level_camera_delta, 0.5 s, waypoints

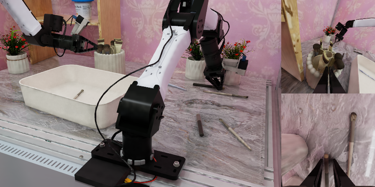R 299 361 940, 35 93 6, -38 20 -90, 25. L -182 246 1073, 99 16 2, 6 -30 -95, 4. Camera 378, 0 39 92, 100 0 0

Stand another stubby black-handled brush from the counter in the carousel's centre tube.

R500505503501500500498 L499514498495500503501
